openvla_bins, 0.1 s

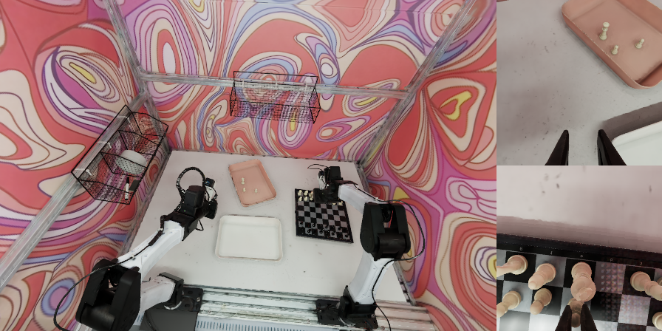R 343 160 978, -2 31 95, 100 2 2, 9. L -152 153 852, 22 -11 97, 95 25 -19, 22. Camera 882, 3 -65 -76

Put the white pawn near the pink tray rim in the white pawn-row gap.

128 128 128 128 128 128 62 128 128 128 128 128 128 64
